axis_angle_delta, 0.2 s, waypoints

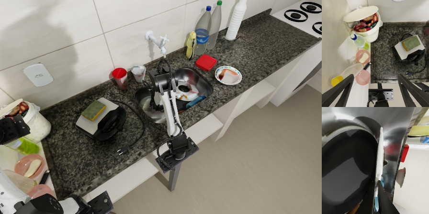R 346 -456 79, 25 -85 -46, 13 -44 89, 6. L 275 271 450, 50 -1 -86, 0 -100 1, 94. Camera -211 -8 967, 49 -30 -82, -55 -84 -1

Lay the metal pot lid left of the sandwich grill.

right position: -2.4 1.7 4.9; rotation: -0.81 0.56 -0.17 3.2; gripper: 0.0
left position: 0.0 0.0 0.0; rotation: 0.77 -0.49 -0.40 0.3; gripper: 9.4
